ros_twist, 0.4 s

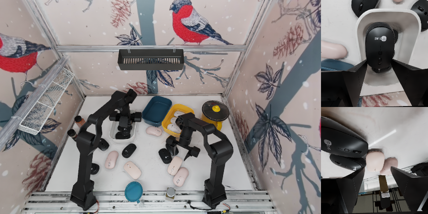R 203 -163 57, -48 22 -85, -51 -86 6, 63. L 410 154 102, 7 8 -99, 1 100 8, 52. Camera -135 -55 878, 65 0 -76, -1 -100 0

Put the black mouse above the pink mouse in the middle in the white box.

right_twist: {linear: {x: 0.001, y: 0.000, z: -0.051}, angular: {x: 0.00, y: 0.00, z: 0.00}}
right_gripper: {position: 0.064}
left_twist: {linear: {x: -0.001, y: -0.001, z: -0.077}, angular: {x: 0.06, y: 0.16, z: 0.00}}
left_gripper: {position: 0.046}
